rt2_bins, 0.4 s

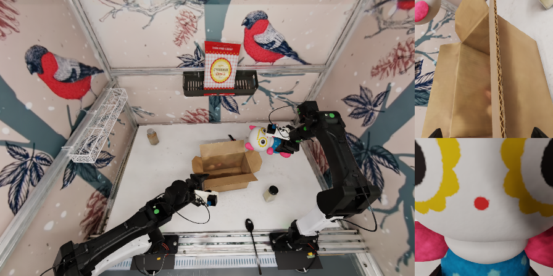R 339 -252 275, 30 33 -89, 93 -30 20, 59. L 193 70 198, 61 -71 -37, -58 -8 -81, 74. Camera -118 70 874, 64 0 -77, -2 -100 -1

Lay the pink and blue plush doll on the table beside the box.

0 135 93 124 128 128 106 111 114 146 134 127 127 129 51
